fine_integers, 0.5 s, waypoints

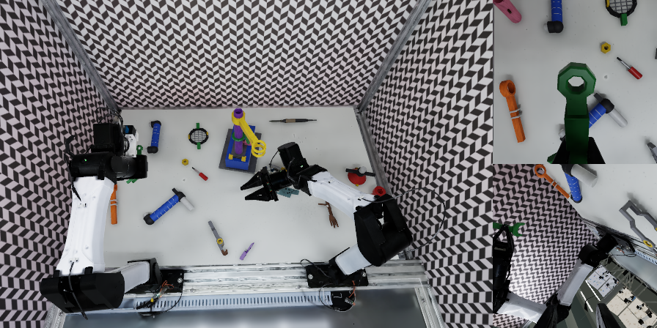R 236 -7 179, -21 93 -30, -60 -37 -71, 35. L 296 320 246, 46 0 -89, 1 -100 0, 14. Camera -92 19 943, 49 -3 -87, -3 -100 2
23649,-667,17879,-18678,4873,6519,3481,29630,32039,24631,30493,93,7518,1365

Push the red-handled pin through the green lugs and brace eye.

17592,3465,13594,-22536,174,2713,3552,29635,32049,24628,30492,83,7517,0
